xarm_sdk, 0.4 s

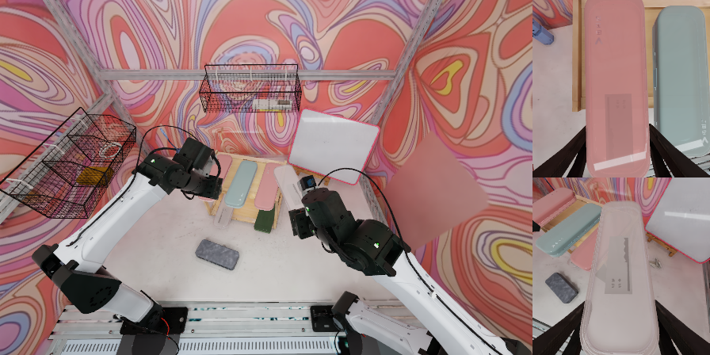R 233 -165 293, 71 21 -67, 30 -95 1, 69. L 346 130 256, 47 -11 -88, -23 -97 0, 69. Camera -50 -59 795, 63 0 -77, -1 -100 0
right.set_servo_cartesian([232.6, -164.9, 293.3, 178.9, -47.6, 18.1])
right.set_gripper_position(630)
left.set_servo_cartesian([346.2, 129.6, 255.8, -179.7, -28.7, -13.5])
left.set_gripper_position(628)

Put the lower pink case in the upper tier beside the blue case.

right.set_servo_cartesian([232.7, -164.8, 293.3, 178.9, -47.6, 18.1])
right.set_gripper_position(262)
left.set_servo_cartesian([352.3, 125.6, 236.3, -180.6, -26.9, -14.1])
left.set_gripper_position(256)
